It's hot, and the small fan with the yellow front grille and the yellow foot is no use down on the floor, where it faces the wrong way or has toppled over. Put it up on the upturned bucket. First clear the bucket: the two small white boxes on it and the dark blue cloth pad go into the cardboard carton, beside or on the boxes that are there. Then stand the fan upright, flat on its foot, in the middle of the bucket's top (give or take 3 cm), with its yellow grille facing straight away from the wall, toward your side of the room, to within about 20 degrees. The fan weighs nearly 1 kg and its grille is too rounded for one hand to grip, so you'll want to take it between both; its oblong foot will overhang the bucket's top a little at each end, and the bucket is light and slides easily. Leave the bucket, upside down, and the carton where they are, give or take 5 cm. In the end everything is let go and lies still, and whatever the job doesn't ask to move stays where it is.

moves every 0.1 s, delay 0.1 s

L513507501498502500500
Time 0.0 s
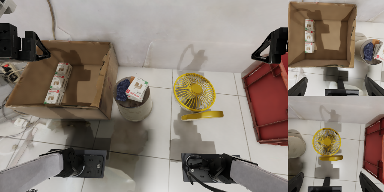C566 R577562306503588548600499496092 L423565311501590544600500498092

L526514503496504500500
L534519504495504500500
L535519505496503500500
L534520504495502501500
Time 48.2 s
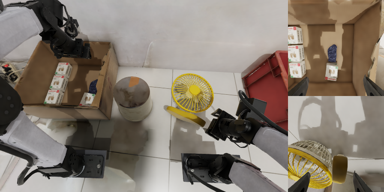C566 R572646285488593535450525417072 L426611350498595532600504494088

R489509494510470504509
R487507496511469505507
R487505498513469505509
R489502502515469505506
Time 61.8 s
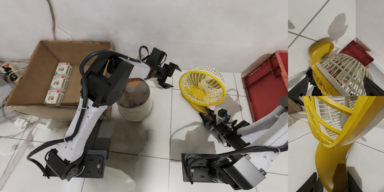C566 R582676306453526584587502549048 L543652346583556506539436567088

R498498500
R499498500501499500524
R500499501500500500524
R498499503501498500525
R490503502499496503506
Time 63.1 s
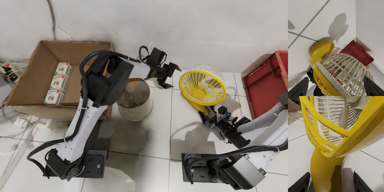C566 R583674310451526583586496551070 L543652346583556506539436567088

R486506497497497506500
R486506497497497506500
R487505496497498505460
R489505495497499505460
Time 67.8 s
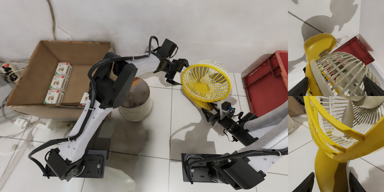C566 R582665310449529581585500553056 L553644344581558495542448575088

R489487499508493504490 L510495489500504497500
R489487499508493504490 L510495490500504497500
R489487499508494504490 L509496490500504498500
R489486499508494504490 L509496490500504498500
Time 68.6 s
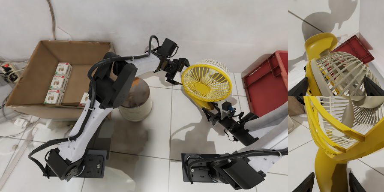C566 R582664311450528582585496553056 L554643344582557494542447574088

R486490496505494507490 L508500490499503499500
R486490497505494507490 L508499490500503499500
R486490497505494507490 L508500490499503499500
R486490497505494507490 L508499490499503499500
R486490496505494507490 L508499490500503499500
R486490496505494507490 L508500490500503499500
R486490497505494507490 L508500490499503499500
R484480496505493507490 L505490489
R481470496504493507490 L501480489499502499500
R478454496505492506490 L497464489500500499500
R475444497505491507490 L492455488500499500500
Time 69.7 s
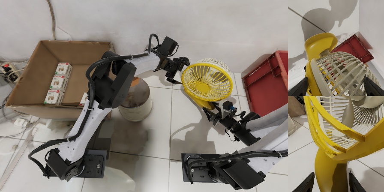C566 R582661311449528582584496554056 L553639344582557494542448574088

R471441496503490507490 L487452488499497501500
R470440496503490507490 L486453489498496502500
R468441496503490506490 L482457490497495502500
R466443496502489506490 L479460491497495503500
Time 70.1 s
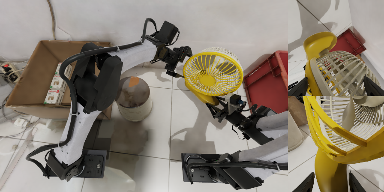C566 R578643310446528580582498556056 L549620342582557497540446574088

R460447495502489506490 L472466492496494503500
R457450495503489505490 L467470493497493503500
R455459495502488506490 L463480493497491504500
R456467494501487507490 L461489493497490504500
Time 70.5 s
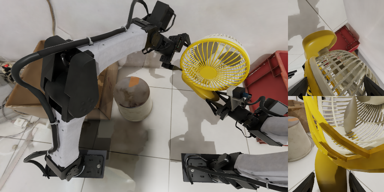C566 R569627309442529577580498561055 L540602339582558501537447576089

R462475494500487506490 L467500495496491504500
R461480494500487506490 L465506495496490504500
R460483495501487504490 L461508495496489504500
R462484496502487504490 L463508495497490504500
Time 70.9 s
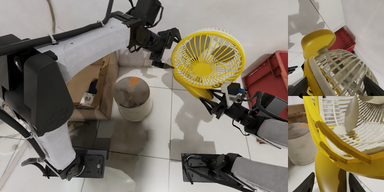C566 R559621308436530571575502567055 L529595336580559507531447579089

R462486496503487504490 L463509496498490503500
R460489496503487503490 L461512496498490503500
R461492494501487503490 L462515496497491503500
R460493494501488503490 L461516496497491502500
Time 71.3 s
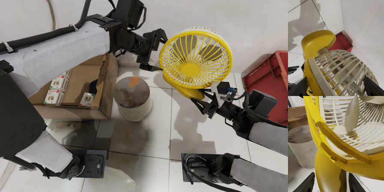C566 R549619307430529565569502573055 L517593333578561515525448581089

R459494494501488502490 L459516496497491502500
R461495494501488503490 L462515496497492502500
R461495494501488502490 L461515497497492501500
R458496494501488502490 L458515496498492501500
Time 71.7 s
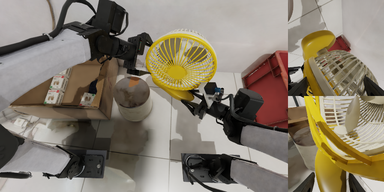C566 R539620306426530561564502577055 L505594330576561520520448583089

R461498494500488502490 L460516496497492501500
R460499495500488502490 L459516497497492501500
R458500494500487502490 L457516496497492501500
R460500494500488502490 L459516496497492500500
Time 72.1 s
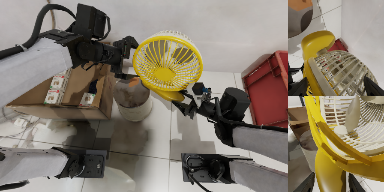C566 R528620305423530556559501581055 L493594327574562526514448584089

R460499494500488501490 L458515496497492500500
R459499496500488501490 L456514496497492500500
R461498498501489501490 L458514497497492500500
R460496502503490501490 L456511498499491500500
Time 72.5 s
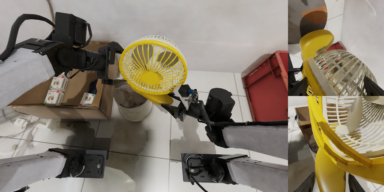C566 R517622302418532547551505586054 L481595323573562529509449586089

R458494505505490500490 L453510499500490500500
R463492507506491500490 L457512500499491501500
R467493509506492500490 L461515501498491501500
R470494509507493501490 L462519502497491501500
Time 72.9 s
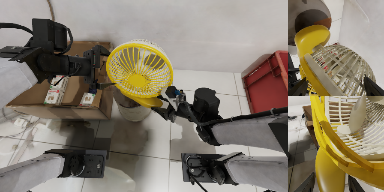C566 R507624300415534540545507589053 L472594320572560534504448585089

R475494510507494501490 L468519502497492501500
R480496510507495500490 L473523503496493501500
R483497511508496500490 L476526505496493501500
R487498515509499499490 L477529505496493501500
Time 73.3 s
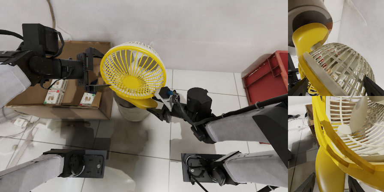C566 R503626299414535536541508591053 L467595318572559535502447585089

R490497518510501499490 L478529506496493501500
R492498519509502498490 L479531506495492501500
R492497518508501499490 L479530505493492502500
R494498518507502499490 L479532504492491503500
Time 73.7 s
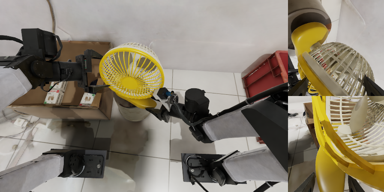C566 R502627300414535538542504590053 L466596319574556537501444583089

R495499520507503499490 L479534504491491503500
R496500521506505498490 L478537504491491503500
R497502522506506497490 L478538504490491503500
R497502521505506498490 L479537503489491504500
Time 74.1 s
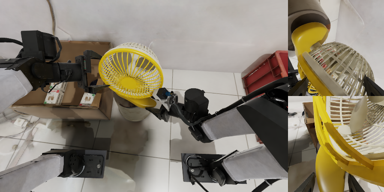C566 R502627301415534539543502590053 L465597319575554538500442582089

R498501521505505498490 L480536503489491504500
R498501520504505498490 L480536503489491504500
R498501520503505498490 L480536503489491504500
R498501520503505498490 L480536503489491504500
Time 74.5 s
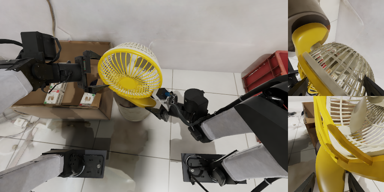C566 R502627301415534540543501590053 L465597319575554539499442582089

R498501520503505498490 L480535503489491504500
R499501517502505499490 L483533500489492504500
R500501515501506499490 L484531500490493504500
R501501513500506500490 L488527499490494504500
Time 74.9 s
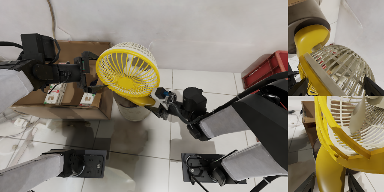C566 R501627303415533541542496591053 L462600321574554540497444583089

R503501512498506500490 L491519498493496504500
R504501511497506501490 L494514498495496504500
R504500510497506501490 L495512497495497503500
R504500509497507501490 L497509497496498502500
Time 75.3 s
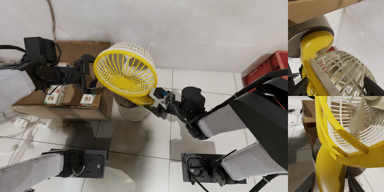C566 R500627304415533541541495591053 L460605320571558539495448585089

R505501508498506500490 L498501501
R506502506499506499490 L499496503
R506502505499505499490 L500495503
R506503505500504499490 L500496503
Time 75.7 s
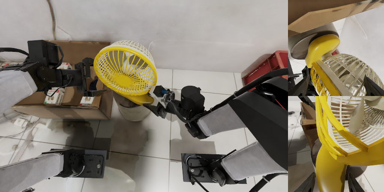C566 R499627305415533541542497591053 L459607319570561538495451587089

R505503504500504499490 L500495502
R504503503500503499490 L500495502
R504503502 L500495502
R503503500 L500495502
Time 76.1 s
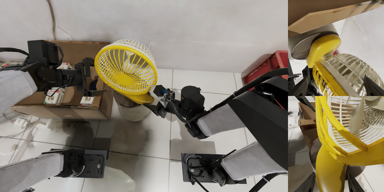C566 R500627305416533543544497590053 L459607320569561538495451587089

R503502499 L501495502
R502502499 L501495502
R502502499 L501495502
R502502499 L501495502
R502502499 L501495502
R502502499 L500496501
R502502498 L501497501
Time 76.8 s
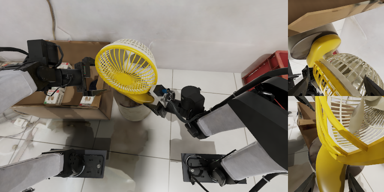C566 R500627306416533544545497589053 L459607320569561539494451587089

R502502498 L501497500
R501502498 L500498500
R501502498
R501502498
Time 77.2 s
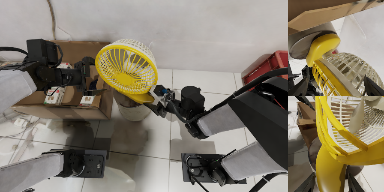C566 R500627306416533544545496589052 L459606320570560539494451587089

R501502498
R501502498
R500502498
R500502498
R500503499 L499500501
R500505498 L497500501
R500505498499500500540 L492501503500497500500
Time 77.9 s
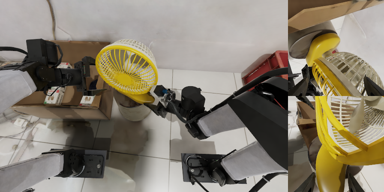C566 R500627306416533544545496589052 L460606320570560539495450586089

R500505499498500500540 L487503503499495501500
R499504498498499499530 L476504505499491501500
R497503497 L470503507499489501500
R497503497 L465504507498487501500
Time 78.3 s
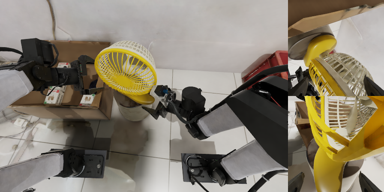C566 R501628306417533545547496588090 L455605322568559543490449586089

R497502497 L464505506498487500500
R507497492499497499500 L465504505498487500500
R517493487499496499500 L466505503498488500500
R524484484502495499500 L473505502498490500500
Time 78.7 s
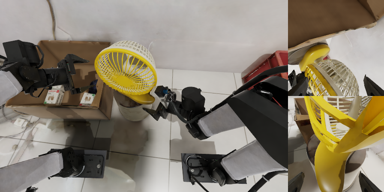C566 R503630305418537545548499588090 L444605324562559552479449583089

R519479482505492500500 L479505501498492501500
R514480482506490500500 L485505500498494500500
R508484484506490501500 L487505499498495500500
R506486484506490501500 L489505499498496500500
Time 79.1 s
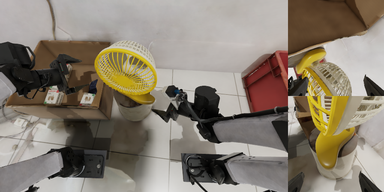C566 R512626302420540544548500588090 L438605324558559556473449582089

R504489484504490501500 L492505499498497500500
R503489486504491501500 L493505499498497501500
R502489488505492501500 L494505499498497501500
R501489489505492501500 L494505499498497501500
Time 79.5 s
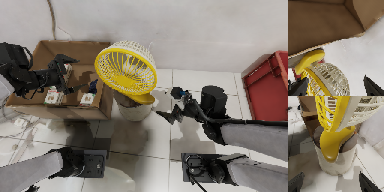C566 R516625300418540542546501589090 L437605325557559557472449581089

R502490489505493501500 L493505499498497501500
R502490490505493501500 L492505499498497501500
R500490491505493501500 L493505499498497501500
R497492492505493502500 L494505499498497501500
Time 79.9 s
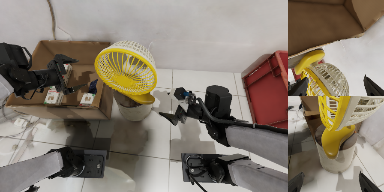C566 R518624298418541541545500590090 L436605325557559558471449581089

R495492494505494502500 L495505499498498501500
R495493494504494502500 L495505499498498501500
R496494494504495502500 L495505499498498501500
R495494494504495502500 L496505499498498501500
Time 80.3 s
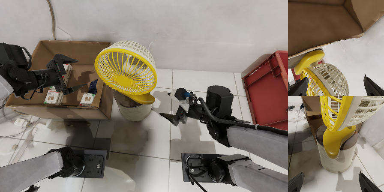C566 R518623298417540540543499590090 L436605325557559558471449581089

R496495495503496501500 L497505499
R497497496502497501500 L497505499
R498499497 L498504499
R499501498 L499504499
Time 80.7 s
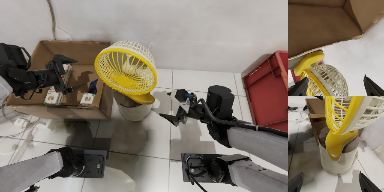C566 R517622297416538538540497592090 L435605325555560558470449581089

L500503499
L501503499
L501503499
L501503499
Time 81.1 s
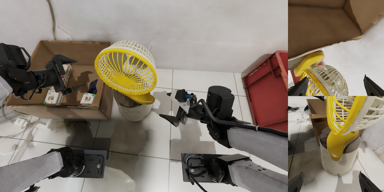C566 R517621297415537538539497592090 L435605325555560558470449581089

L501503499
L501503499
L501502499
L501502499
L501502499
L501502499
L501501499
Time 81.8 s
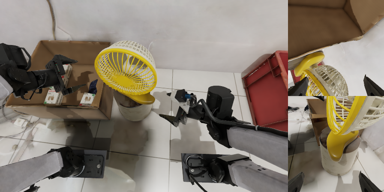C566 R517622297415537537539497592090 L435606325555560558470449581089

L501501499
hold
hold
hold
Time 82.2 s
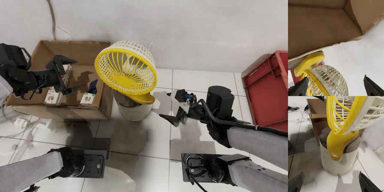C566 R517622297415537537539497592090 L435606325555560558470449581089

hold
hold
hold
hold
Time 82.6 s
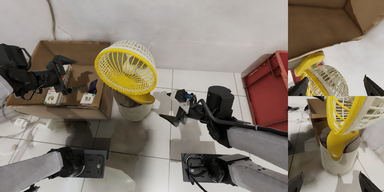C566 R517622297415537537539497592090 L435606324555560558470450581089

hold
hold
hold
hold
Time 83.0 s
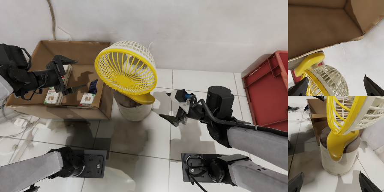C566 R517622297415537537539497592090 L435606324555560558470450581089

done
